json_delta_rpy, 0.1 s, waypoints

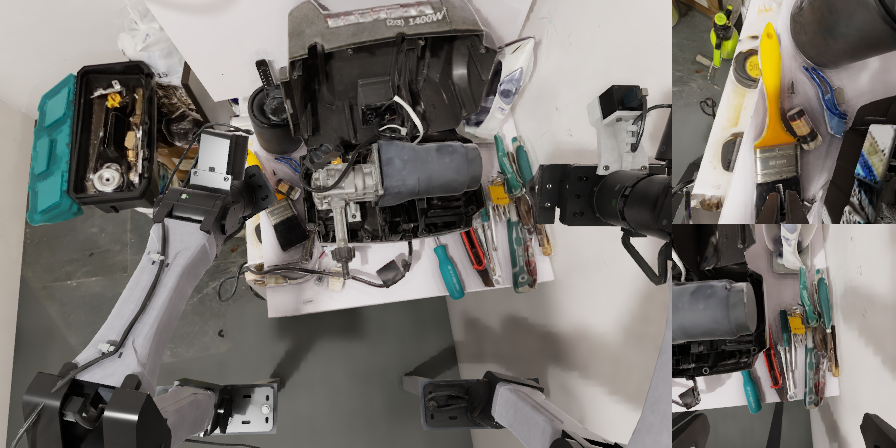R 280 -275 308, 48 1 -88, -1 -100 -2, 92. L 354 155 115, 45 -13 -88, 38 -87 32, 6. Camera 79 28 817, 30 -1 -96, -2 -100 1

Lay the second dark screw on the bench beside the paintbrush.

{"right": {"position": {"x": -0.1, "y": 0.1, "z": 0.2}}, "left": {"position": {"x": 48.0, "y": 1.9, "z": -7.2}, "rotation": {"roll": -1.8, "pitch": -0.8, "yaw": 1.7}, "grip": 0.00}}
